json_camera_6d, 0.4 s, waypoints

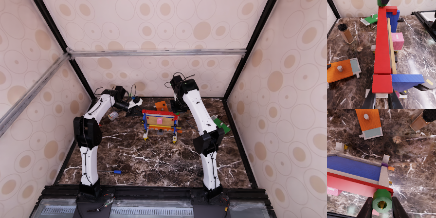R 83 15 820, -6 46 89, 99 -7 11, 26. L -136 27 877, 87 39 31, -11 76 -64, 20. Camera 885, -1 -64 -77
{"right": {"position": [0.083, 0.015, 0.820], "rotation": [-0.110, -0.887, 0.449, 0.992, -0.069, 0.107], "gripper": 0.026}, "left": {"position": [-0.136, 0.027, 0.877], "rotation": [0.482, -0.520, -0.705, -0.113, 0.762, -0.638], "gripper": 0.020}}

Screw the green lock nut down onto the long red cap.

{"right": {"position": [0.081, 0.015, 0.820], "rotation": [0.521, -0.738, 0.428, 0.849, 0.498, -0.175], "gripper": 0.023}, "left": {"position": [-0.136, 0.027, 0.877], "rotation": [0.482, -0.519, -0.706, -0.114, 0.762, -0.638], "gripper": 0.000}}
